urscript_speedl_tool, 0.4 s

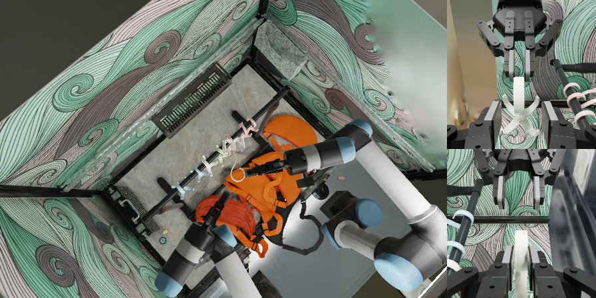R 80 853 74, -97 0 -24, 0 -100 0, 12. L 3 855 4, 55 0 83, 0 100 0, 34. Camera 1645, 0 99 17, 100 0 0

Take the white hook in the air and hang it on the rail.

speedl(in_tool([0.000, 0.000, 0.000, 0.00, 0.00, 0.00]), a=5) # right
rq_move(255) # right
speedl(in_tool([-0.003, -0.002, 0.063, 0.00, 0.00, 0.00]), a=5) # left
rq_move(153) # left
